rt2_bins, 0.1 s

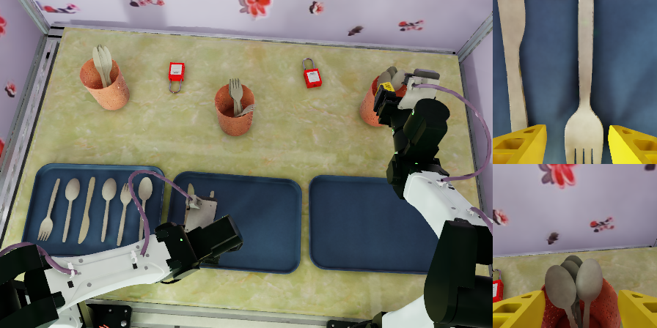R 514 -337 163, 95 -9 -30, -9 -100 0, 52. L 188 75 19, 33 -2 -94, -7 -100 0, 43. Camera 57 -23 879, 34 1 -94, 7 -100 1

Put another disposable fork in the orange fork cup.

0 119 130 124 128 135 131 112 128 128 128 128 128 128 140
